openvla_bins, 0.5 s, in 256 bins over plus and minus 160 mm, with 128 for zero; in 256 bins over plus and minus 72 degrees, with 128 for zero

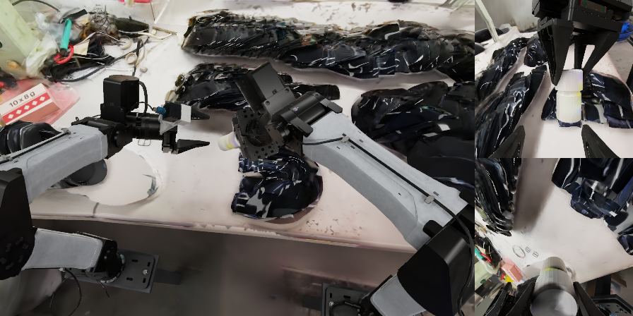R 7 -44 650, -39 7 92, 30 95 5, 39. L -76 -63 662, 96 4 27, 1 98 -19, 59. Camera 750, -2 -42 -91

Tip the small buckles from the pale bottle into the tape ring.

128 128 127 128 128 128 0 128 128 128 128 128 128 163
